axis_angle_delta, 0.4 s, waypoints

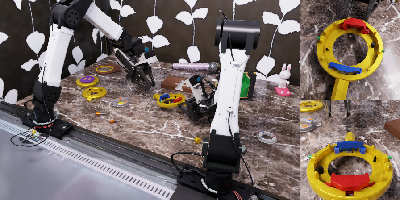R 298 -90 42, 33 90 -29, 94 -34 1, 35. L 332 73 73, -14 -82 -56, -99 13 5, 28. Camera -500 -400 527, 76 44 -48, 49 -87 -1

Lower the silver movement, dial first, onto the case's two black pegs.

right position: 0.1 0.1 -0.6; rotation: -0.51 0.86 0.00 0.9; gripper: 2.0
left position: -1.2 2.8 -1.1; rotation: 0.64 0.28 0.72 23.5; gripper: 2.8
